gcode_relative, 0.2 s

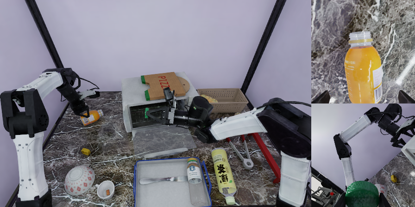R 289 45 239, 9 99 12, 65 4 -76, 39. L 474 391 87, 14 -22 -97, -86 -51 -1, 86. Camera -159 22 684, 75 0 -66, -2 -100 -2

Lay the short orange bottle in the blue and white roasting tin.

T1 G91 G1 X0.0 Y0.0 Z0.0 A0.0 B0.0 C0.0 S0.0
T2 G91 G1 X3.8 Y-2.5 Z-14.3 A-0.1 B0.1 C1.7 S85.9
